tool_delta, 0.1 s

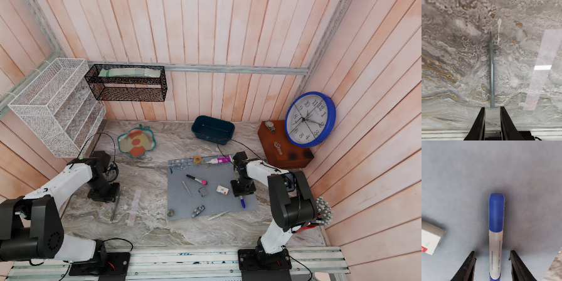R 176 838 376, 0 100 -1, 98 0 18, 41. L -385 785 315, 0 100 -5, 100 0 1, 18. Camera 853, 3 77 64, 100 -4 0

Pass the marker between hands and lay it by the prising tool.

R497501503500499500501 L507499490500505499501
